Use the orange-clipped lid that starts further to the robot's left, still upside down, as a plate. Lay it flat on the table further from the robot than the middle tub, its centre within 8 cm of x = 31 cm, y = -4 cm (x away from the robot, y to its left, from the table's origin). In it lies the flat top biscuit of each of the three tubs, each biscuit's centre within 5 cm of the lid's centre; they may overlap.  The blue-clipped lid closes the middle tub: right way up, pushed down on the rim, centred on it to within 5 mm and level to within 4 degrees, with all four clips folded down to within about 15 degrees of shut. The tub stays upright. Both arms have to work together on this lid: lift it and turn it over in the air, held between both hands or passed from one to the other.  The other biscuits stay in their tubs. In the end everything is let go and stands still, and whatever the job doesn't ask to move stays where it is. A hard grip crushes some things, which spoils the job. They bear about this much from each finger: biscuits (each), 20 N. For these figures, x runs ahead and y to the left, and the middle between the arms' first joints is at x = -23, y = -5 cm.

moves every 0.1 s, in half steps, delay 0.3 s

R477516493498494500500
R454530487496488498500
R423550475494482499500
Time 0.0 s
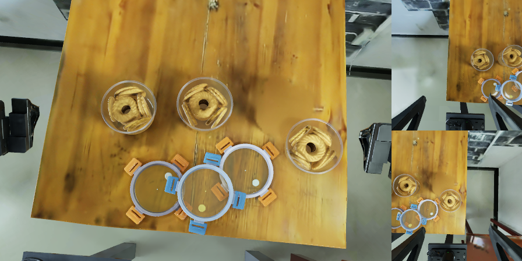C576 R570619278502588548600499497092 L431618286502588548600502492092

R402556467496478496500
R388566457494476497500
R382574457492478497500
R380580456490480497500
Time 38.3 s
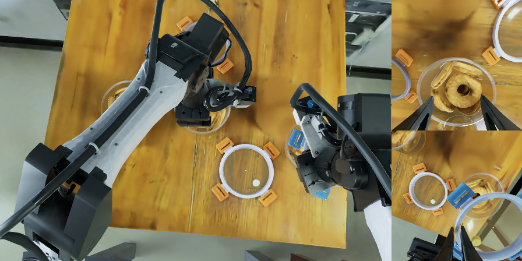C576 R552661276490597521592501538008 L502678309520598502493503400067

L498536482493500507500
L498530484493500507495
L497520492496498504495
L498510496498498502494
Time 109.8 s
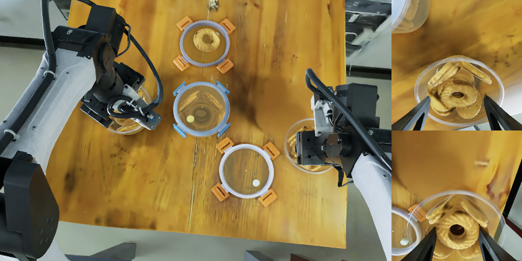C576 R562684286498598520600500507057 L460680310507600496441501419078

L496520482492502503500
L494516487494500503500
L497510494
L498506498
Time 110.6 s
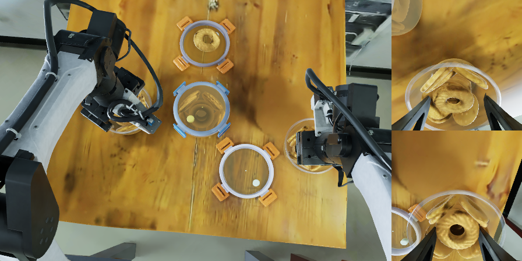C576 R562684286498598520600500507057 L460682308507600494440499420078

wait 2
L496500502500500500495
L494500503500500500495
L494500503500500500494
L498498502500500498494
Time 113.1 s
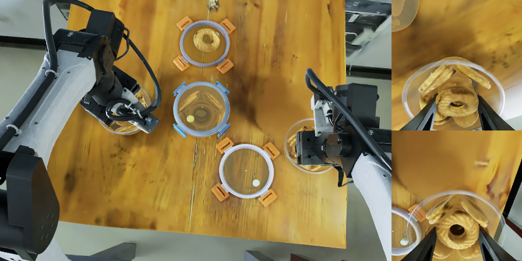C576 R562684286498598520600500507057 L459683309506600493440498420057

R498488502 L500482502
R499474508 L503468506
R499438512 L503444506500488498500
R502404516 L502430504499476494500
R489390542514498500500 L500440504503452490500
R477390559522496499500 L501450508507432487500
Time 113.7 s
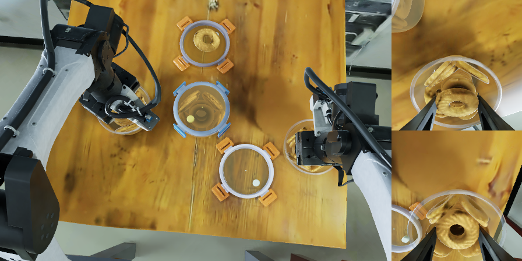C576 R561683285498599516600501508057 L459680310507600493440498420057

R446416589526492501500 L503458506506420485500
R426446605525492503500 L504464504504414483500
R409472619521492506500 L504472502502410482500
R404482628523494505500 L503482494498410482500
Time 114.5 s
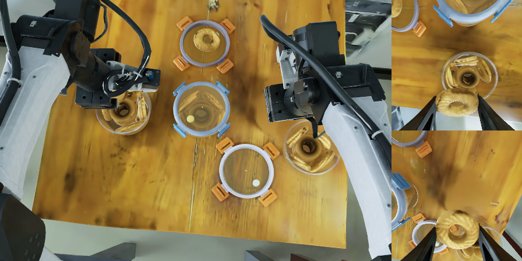C576 R542669308493597524598502521057 L459666313519598508499509400057

R401470636527492505500 L496502486493460491500
R403470634527492505500 L496506486493476495500
R419486616521492504500 L498508486496486498500
R433500600516494502500 L498508486498492498500
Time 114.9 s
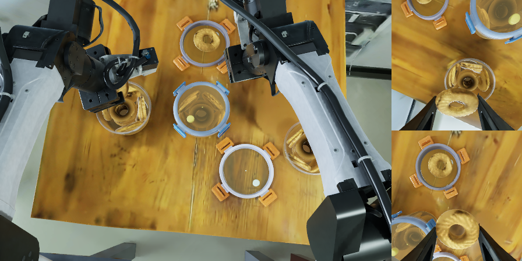C576 R523669330487593534596502529057 L459664313522596516531509405057

R462536569508498499500 L498508486498494500500
R481562544504500498500 L498506486
R499560522 L499502490
R504544520502502498500 L499502494
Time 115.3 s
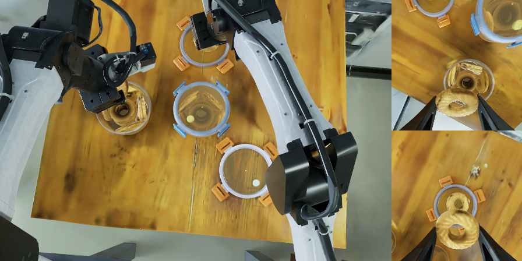C576 R507671348483590540593502536057 L459664313522596516537507407057

R509518509
R509506509
R507492511
R507482511506502499500
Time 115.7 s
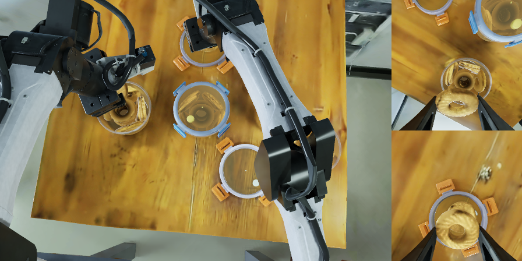C576 R505683351483591538593502536057 L458665312522596516539506408057

R507480511506502499500
R507482511506502499500
R507482511506502501500
R505486507
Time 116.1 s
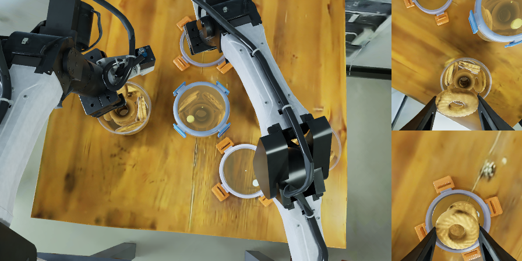C576 R505685351484592537593501536057 L458665311522596516539506408057

R503486506
R500488504
R500488504
R500488502
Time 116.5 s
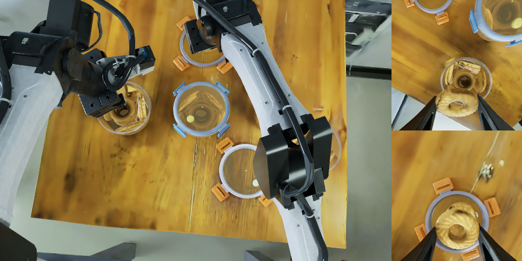C576 R506685352484591538593501536057 L458665311521596516539506408057

R500490500
R500490500
R502490500
R502492498
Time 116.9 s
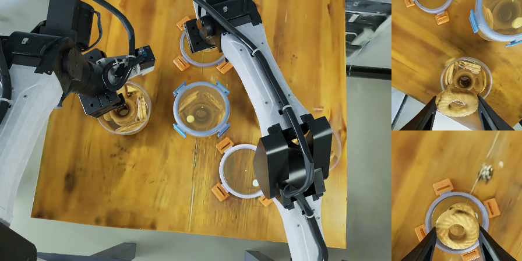C576 R505684352484591539593501536057 L458665312521596516539506408057

R502492498
R502492498
R502494498
hold
hold
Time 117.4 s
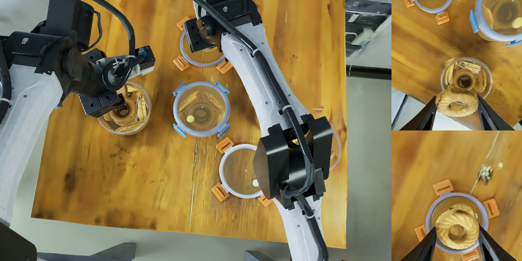C576 R505684352484591539593501536057 L458665312521596516539506408057

R500504500
hold
hold
R500516498498500498500
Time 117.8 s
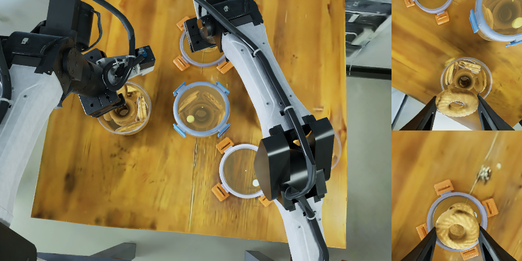C576 R505683352484590540593501536057 L458665312521596516539506408057

R502528496496500498500
R502538496494500497500
R501548492492500497500
R501542494492500497500
R501542494492500497500
R501540494492500497514
R501540494492500497513
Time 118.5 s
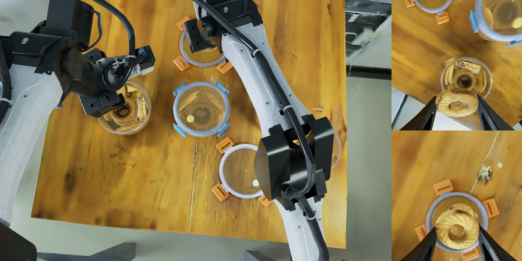C576 R505684352484590540593501536057 L458665312521596516539506408057

R501540494492500497507
R501540494492500497500
R501540494492500497500
R502532496494500497500
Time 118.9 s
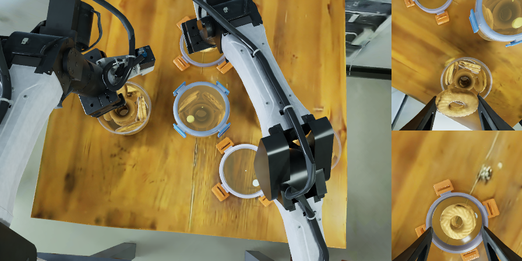C576 R505684352484590540593501536070 L458665312521596516539506408057

R500516500
R498496504
R498462504504500502500
R498440502
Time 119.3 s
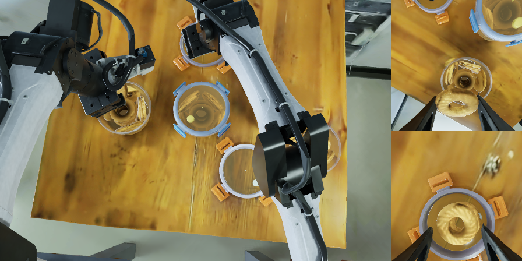C576 R506690351485592535593501536070 L458665312521596516539506408057

R504406502513502505500
R507380507521502508500
R538382478517508506500
R566368458515512506500
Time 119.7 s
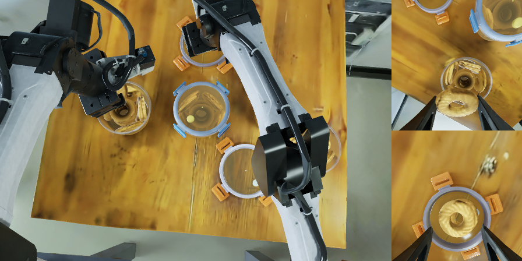C576 R506685351486592535593501536070 L458665312521596516539506408057

R607382433508520503500 L522500518502492496500
R632406420502528502500 L542500533503484494500
R644432407496530500500 L576500564503470490500
R642446403494530501500 L601502589502458486500
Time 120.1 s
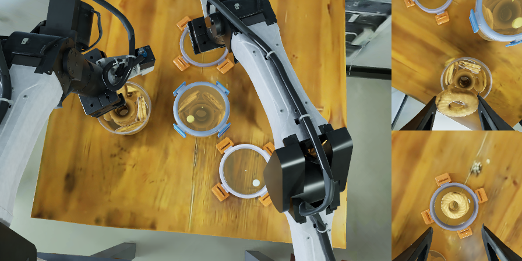C576 R511672346485591539594501534070 L458665312521596516540507408057

R632452404496528498500 L617506609504444481500
R622452405496526498500 L620510613502436480500
R593460421496520498500 L622508617501430478500
R571468439498514500500 L622508619503428477500
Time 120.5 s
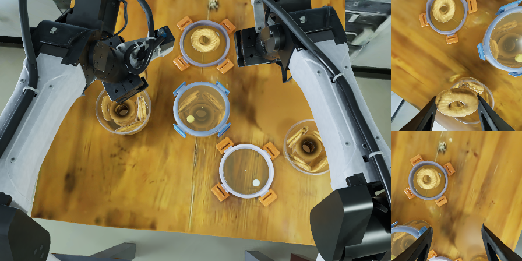C576 R534663332492592538598501519070 L470664321524594523550509414057

R540480461498508500500 L614518612502430480500
R519488472 L603526603500434484500
R506490479 L569558573491448493500
R504490481 L540584550486460500500
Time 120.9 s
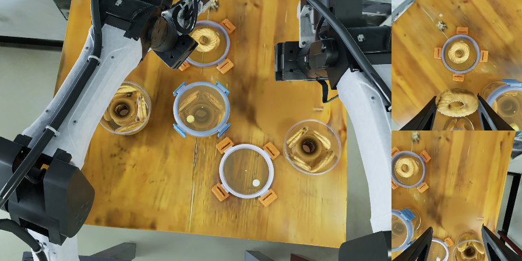C576 R549658322497593536600501507070 L492664339526590535573505431057

R504490481 L515592526484474504500
R503488488 L504584518489482505500
R503490494 L501556506493490505500
R502496496 L502530504496494502500
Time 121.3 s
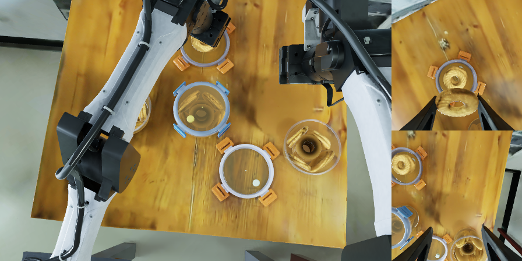C576 R551658320497594535600501506070 L504671350522591536586500449057

R502502496 L502518504
R500504498 L502518504
L502522502
L502526502496496502500
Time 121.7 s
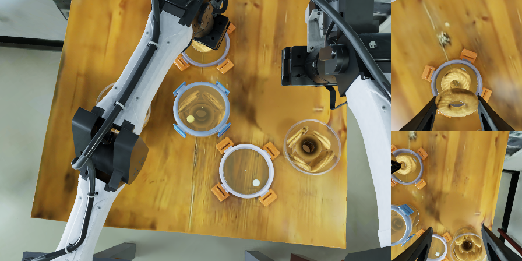C576 R551656319497593536600501506070 L504677350519592534588499452057

L500526500496496504500
L502516500
hold
L504494500
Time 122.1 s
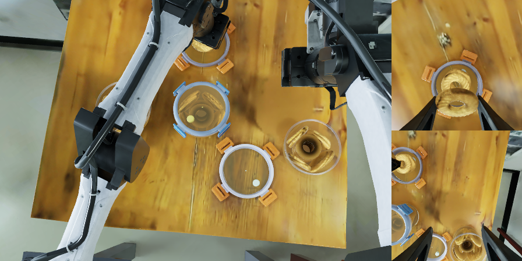C576 R551656319497593536600501506070 L504679351518592534589499453057

L502494500
hold
hold
hold
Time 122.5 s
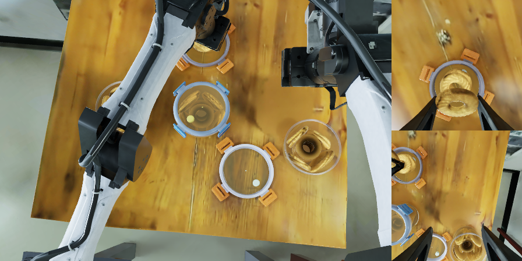C576 R551656319497593536600501506070 L504680351517593533589500454057

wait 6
L500510502
L500522504
L500532502
L498526500
L498504500
L498488500
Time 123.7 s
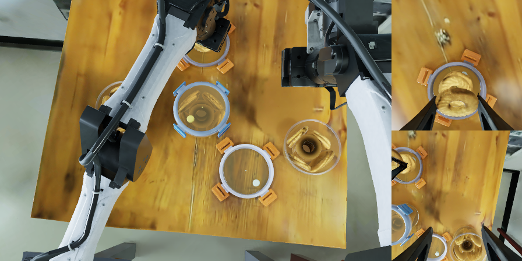C576 R551656319497593536600501506070 L504684351517593533589500454057

L498482500504500498514
L498482500504500498514
L498480500502500498508
L498478500
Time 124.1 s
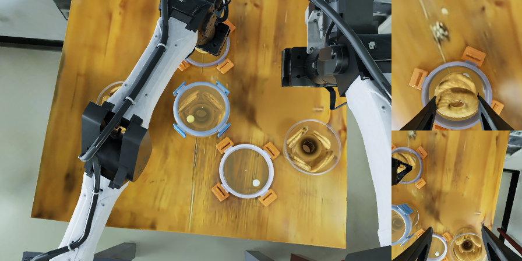C576 R551656319497593536600501506070 L504688351516593532589500454059

L500478502
L500478502
L500482502
L500488502
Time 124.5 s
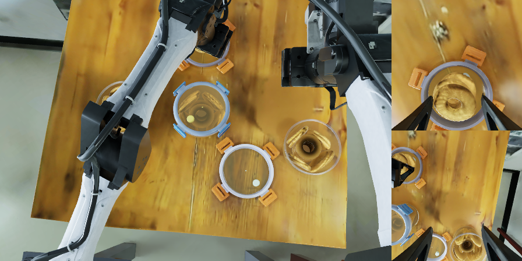C576 R551656319497593536600501506070 L504689351516593532589500454070

L496466504504500498500
L495440505
L496406504513500492500
L501396508523500489500
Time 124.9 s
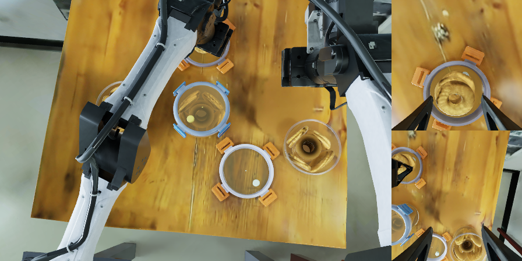C576 R551656319497593536600501506070 L504687351516593532589500454070

L479432462504500498500
L461446426491500505500
L463470426487500508500
L466490435485500508500
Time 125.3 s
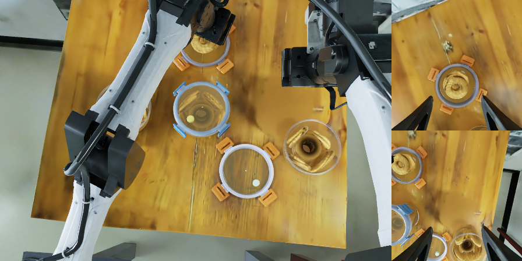C576 R551656319497593536600501506070 L504669350520589540589500454070

L479516462487500506500
L488532479489500505500
L495538491491500505500
L495534493491500505500
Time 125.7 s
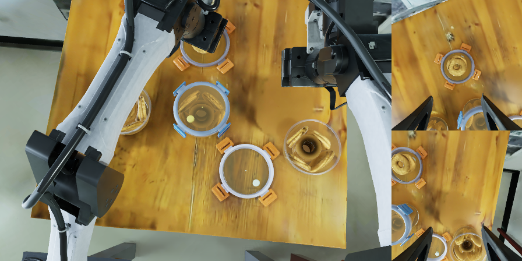C576 R551656319497593536600501506070 L499658340519590538589500455070

L495530495492500503500
L498528496492500503500
L498528496494500503500
L498524498
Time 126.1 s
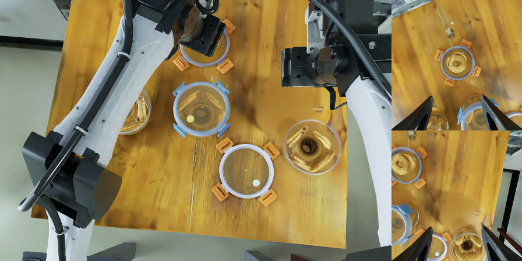C576 R551656319497593536600501506070 L498658339518591536589500455070

L498522498
L500512502
L500512502
L500512502
